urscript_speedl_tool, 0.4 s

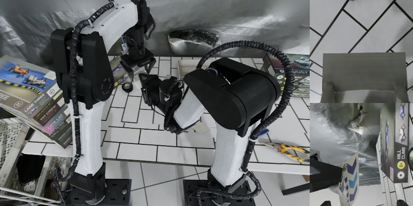R -58 444 457, -58 8 81, 4 100 -7, 62. L -67 416 467, 0 100 -2, 82 1 57, 68. Camera 580, -1 79 62, 100 2 0

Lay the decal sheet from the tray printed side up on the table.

speedl(in_tool([0.001, -0.001, 0.002, 0.01, 0.00, 0.01]), a=5) # right
rq_move(245) # right
speedl(in_tool([0.003, -0.001, 0.001, 0.01, 0.01, -0.01]), a=5) # left
rq_move(79) # left
